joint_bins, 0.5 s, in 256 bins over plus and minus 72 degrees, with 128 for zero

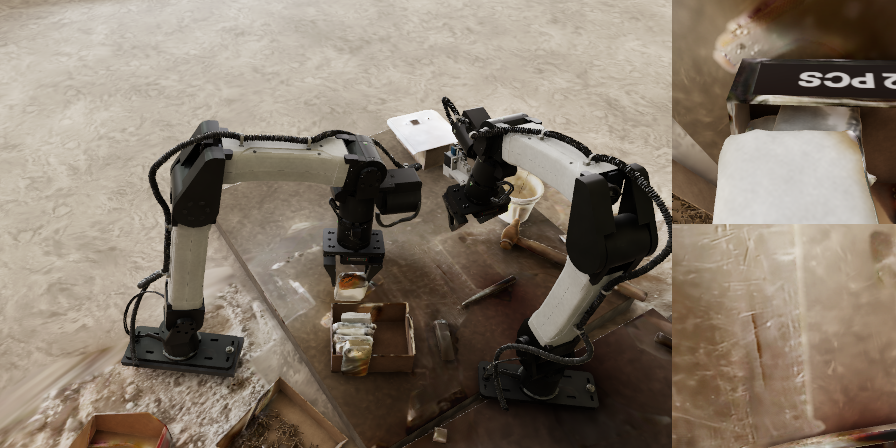R joints 27 83 70 -65 0 -1, 259 -188 148, 19 10 -98, 46 -89 0, 57. L joints -69 103 90 -82 7 -77, 92 21 140, -14 4 -99, 13 -99 -6, 52. Camera -579 -34 919, 72 9 -69, 12 -99 0

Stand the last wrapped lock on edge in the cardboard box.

128 128 128 128 128 127 155 128 128 128 128 128 128 80
